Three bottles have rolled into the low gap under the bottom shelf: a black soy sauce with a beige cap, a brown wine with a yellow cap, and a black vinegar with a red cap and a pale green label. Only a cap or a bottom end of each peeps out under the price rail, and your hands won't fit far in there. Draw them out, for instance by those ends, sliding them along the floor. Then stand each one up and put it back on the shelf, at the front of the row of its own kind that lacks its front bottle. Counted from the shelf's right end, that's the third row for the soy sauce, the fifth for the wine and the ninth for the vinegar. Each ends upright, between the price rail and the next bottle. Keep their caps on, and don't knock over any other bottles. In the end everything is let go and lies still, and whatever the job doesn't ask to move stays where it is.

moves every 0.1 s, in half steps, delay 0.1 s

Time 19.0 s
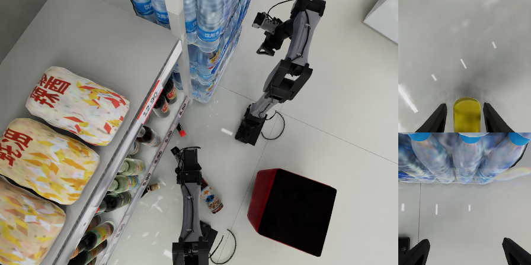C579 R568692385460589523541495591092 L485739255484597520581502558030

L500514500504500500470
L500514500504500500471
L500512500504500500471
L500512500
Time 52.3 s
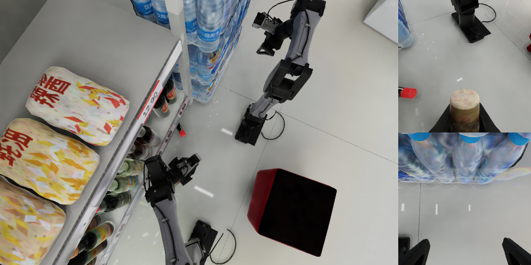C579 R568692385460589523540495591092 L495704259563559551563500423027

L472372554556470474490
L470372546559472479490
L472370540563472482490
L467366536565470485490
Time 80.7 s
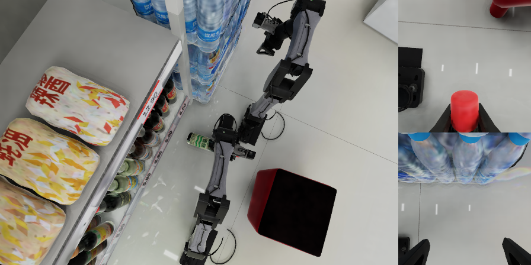C579 R568692385460589523540495591092 L542727270549585481468498405027

L517400559480452452490
L511398562482452451490
L509398570490456448490
L508396582496456447490
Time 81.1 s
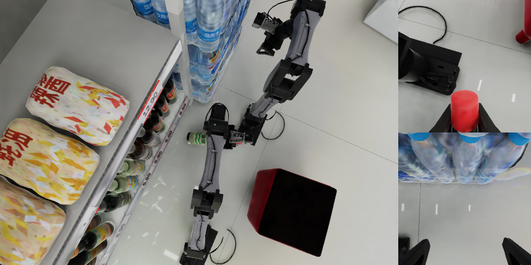C579 R568692385460589523540495591092 L542718283566575493490499400027

L503386585507460446490
L500374587518462445490
L490370578520462446490
L481362570523462446490
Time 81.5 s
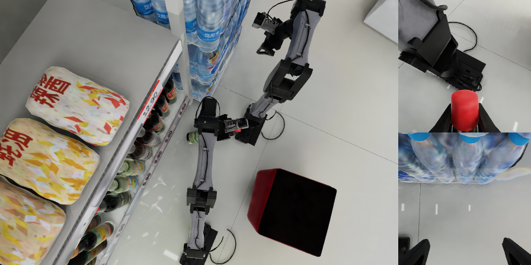C579 R568692385460589523540495591092 L540712295577564508513498401027

L473350563529464450490
L467344561530464451490
L469344556532468455490
L471344550537470459490
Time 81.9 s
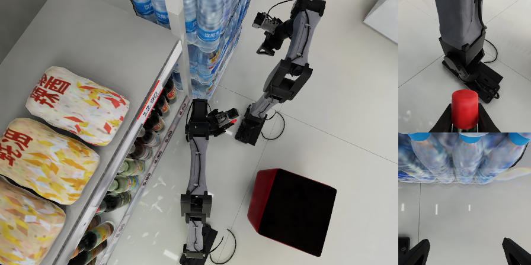C579 R568692385460589523540495591092 L534706303581551529534499406027

L473344538541474462490
L472342529543474465490
L468342524546472468490
L462340526548468471490
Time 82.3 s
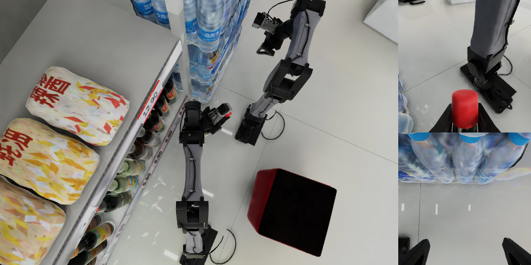C579 R568692385460589523540495591092 L529702307580541543548499412027

L454334528553464471490
L447330529554458470490
L441322525560456472490
L438318520563454473490
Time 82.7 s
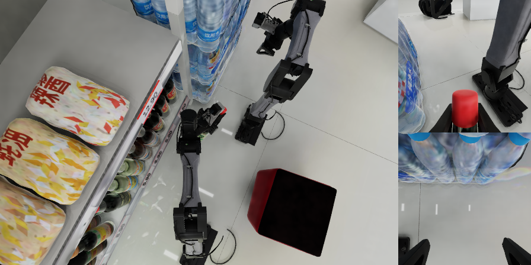C579 R568692385460589523540495591092 L524698310574529560563499423027

L440314508567452472490
L441310496571452475490
L441312484572450474490
L439314481572448474490
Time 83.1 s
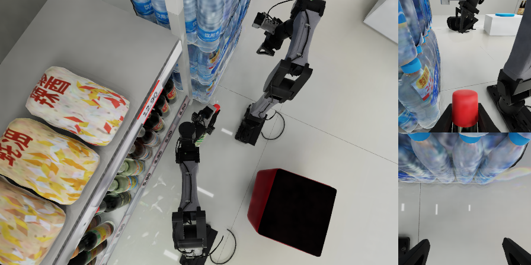C579 R568692385460589523540495591092 L516693311560514579580500440027

L443314474572446477490
L444316469569442480490
L452284458571444484490
L459252445575446486490
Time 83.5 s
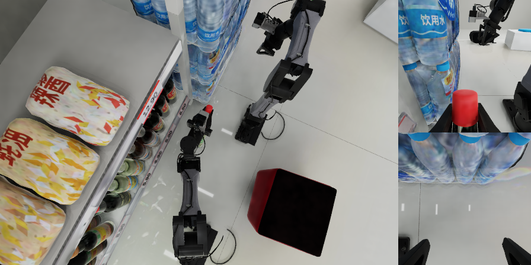C579 R568692385460589523540495591092 L509690309538503592592500462027

L461220433580446488490
L457186421587446489490
L442178395589444492490
L430190372587444493490
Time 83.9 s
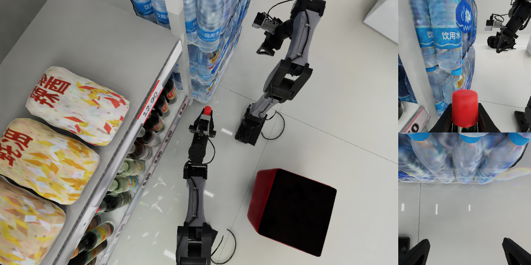C579 R568692385460589523540495591092 L508679305519496598598502481027

L414234342577442494490
L403272327568440495490
L400300318563440495490
L402310317562442496490
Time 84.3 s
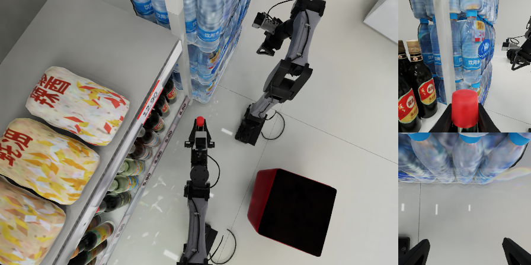C579 R568692385460589523540495591092 L500668290499489599600504502027

L405314315560442497490
L407316314560444497490
L410322310560444497490
L410332310558446498490
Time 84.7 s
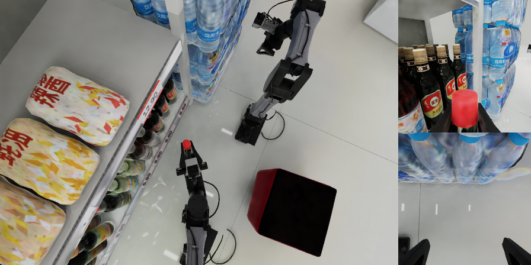C579 R568692385460589523540495591092 L488663270476486596597505525027

L411348312554446498490
L412360314549446498490
L414370314547446499490
L413378313546446500490
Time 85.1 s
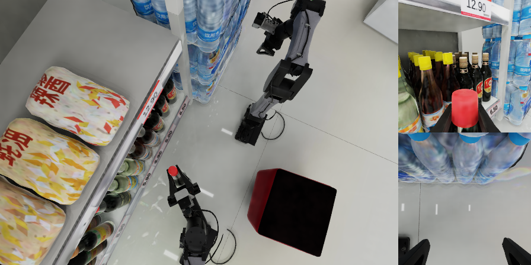C579 R568692385460589523540495591092 L478656249456480588589505545027

L416386313545448503490
L422392317543450504490
L435388319544456506490
L447386324546462509490
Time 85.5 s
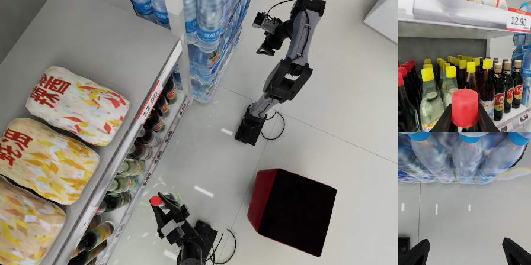C579 R568692385460589523540495591092 L465651225436474572574503567027

L464366321552468515490
L484342317558474523490
L506328328558480532490
L525318333561484540490
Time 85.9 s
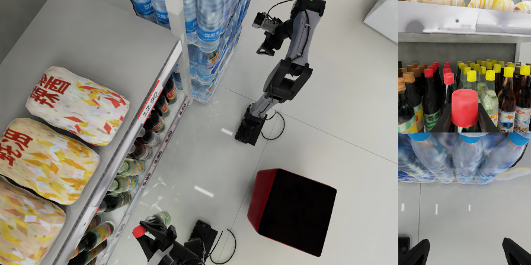C579 R568692385460589523540495591092 L454646206422470554557501582027

L540328360555486543490
L550340384547490549490
L549348423540498549490
L537348439535498547490
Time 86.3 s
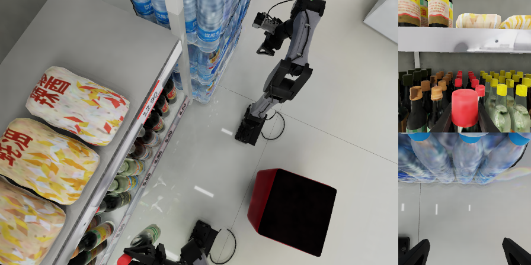C579 R568692385460589523540495591092 L448641192415464539542499591027

L540342465532504551490
L544328476534510554490
L564318463540506560490
L583306448545504566490
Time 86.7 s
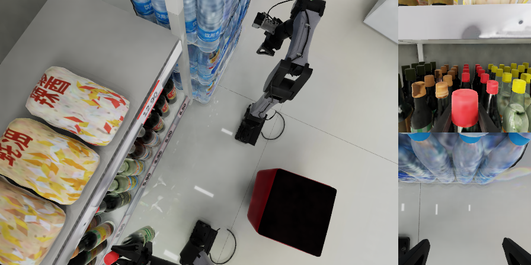C579 R568692385460589523540495591092 L439646196412474540542501591027

L601298438547502570490
L602298433547502570490
L600302432546500568490
L600306432545500566490
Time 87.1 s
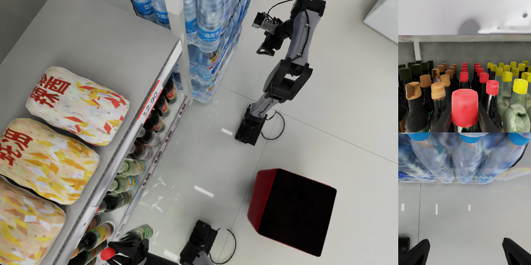C579 R568692385460589523540495591092 L438646198413474542543501590027

L600306432545500566490
L597308431545500566490
L598304433549500578490
L599302435553502589490
L594306435553500592490
